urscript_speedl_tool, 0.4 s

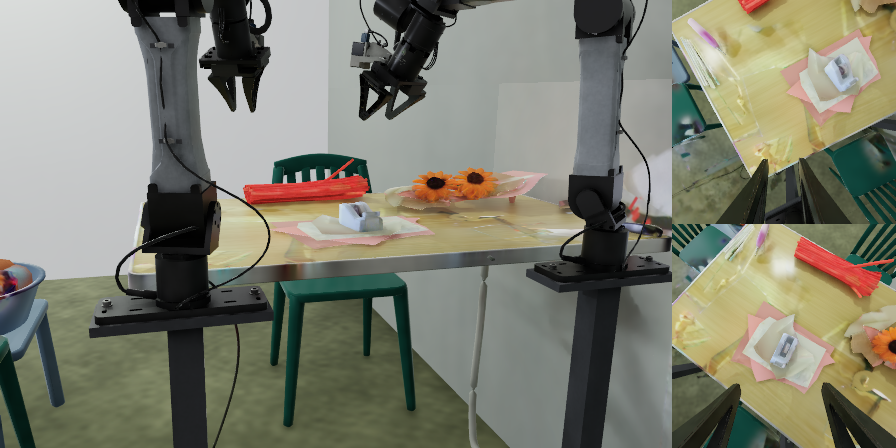R 79 32 1106, -43 84 34, 62 0 78, 84. L -156 18 1006, 7 92 38, 98 0 -19, 32. Camera 262, 0 22 98, 100 -1 0

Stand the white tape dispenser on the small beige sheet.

speedl(in_tool([0.002, 0.002, -0.002, 0.00, 0.00, 0.00]), a=5) # right
rq_move(20) # right
speedl(in_tool([0.000, 0.000, 0.000, 0.00, 0.00, 0.00]), a=5) # left
rq_move(166) # left
